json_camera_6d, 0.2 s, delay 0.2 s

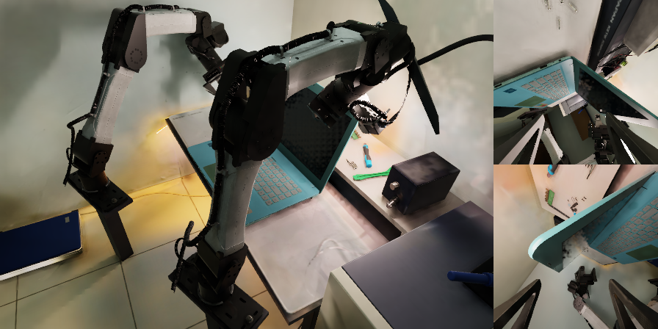R 195 -144 767, -11 11 99, -70 70 -15, 94. L -41 -226 1019, 60 79 12, 80 -60 1, 85. Camera 632, 0 -76 -65
{"right": {"position": [0.195, -0.144, 0.767], "rotation": [0.709, 0.705, -0.002, -0.697, 0.701, -0.152], "gripper": 0.094}, "left": {"position": [-0.041, -0.226, 1.019], "rotation": [-0.086, -0.090, 0.992, 0.796, -0.605, 0.014], "gripper": 0.085}}

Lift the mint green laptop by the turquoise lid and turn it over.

{"right": {"position": [0.212, -0.153, 0.778], "rotation": [0.592, 0.805, 0.044, -0.798, 0.592, -0.112], "gripper": 0.094}, "left": {"position": [-0.033, -0.222, 1.022], "rotation": [-0.114, 0.070, 0.991, 0.745, -0.654, 0.132], "gripper": 0.085}}
